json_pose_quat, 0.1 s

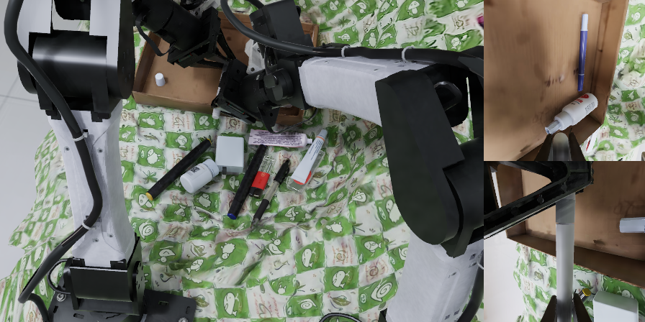R 331 120 89, 20 64 -74, 7 -77 -64, 12. L 424 130 86, 16 -67 -73, 2 -74 68, 12. Camera -118 -2 713, 49 10 -87, 20 -98 0
{"right": {"position": [0.331, 0.120, 0.089], "rotation": [0.342, -0.934, 0.004, -0.106], "gripper": 0.012}, "left": {"position": [0.424, 0.130, 0.086], "rotation": [0.361, 0.929, 0.039, 0.070], "gripper": 0.012}}

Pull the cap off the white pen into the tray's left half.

{"right": {"position": [0.326, 0.124, 0.089], "rotation": [0.348, -0.932, -0.005, -0.100], "gripper": 0.007}, "left": {"position": [0.457, 0.136, 0.093], "rotation": [0.356, 0.930, 0.035, 0.091], "gripper": 0.007}}
